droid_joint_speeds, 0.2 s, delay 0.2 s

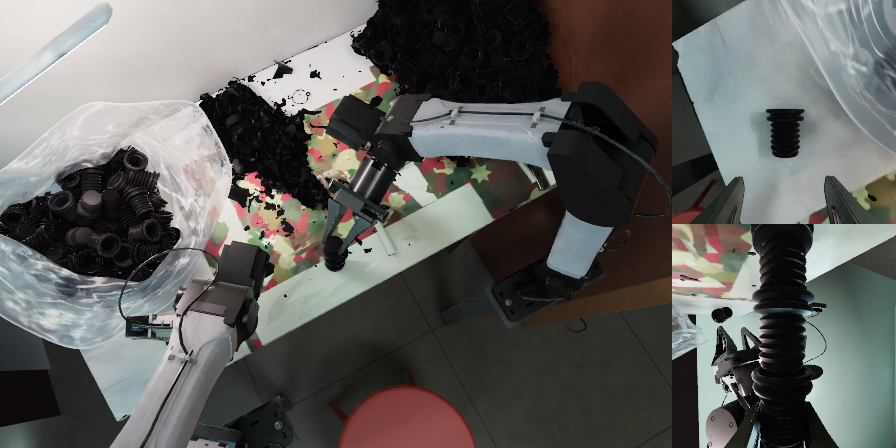R joints 34 109 71 -45 -66 99, 208 14 120, -47 79 -40, -86 -50 1, 29. L joints -37 80 43 -62 -31 -105, 191 274 61, 21 48 -85, 91 -41 0, 58. Camera 51 91 798, 26 -13 -96, -45 -89 0

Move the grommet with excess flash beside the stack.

[-0.01, 0.02, -0.01, 0.02, -0.01, 0.01, 0.74, 0.10, 0.01, -0.09, 0.14, -0.01, 0.11, 0.37]
